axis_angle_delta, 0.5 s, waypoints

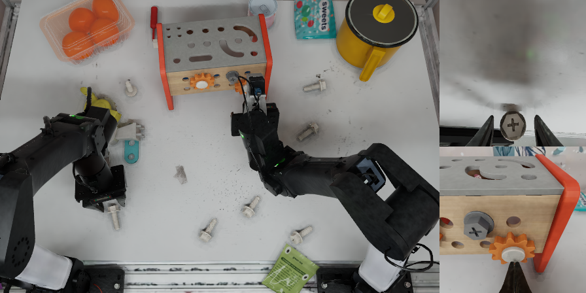R 408 -65 86, 93 10 -35, 10 -99 0, 0. L 172 244 24, -37 -9 -92, 24 -97 0, 43. Camera 12 10 876, 33 -1 -94, 0 -100 1

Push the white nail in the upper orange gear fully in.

right position: -5.3 9.4 4.4; rotation: -0.20 -0.53 -0.83 0.6
left position: 0.0 0.1 0.0; rotation: 0.57 -0.43 -0.70 0.4; gripper: 4.3
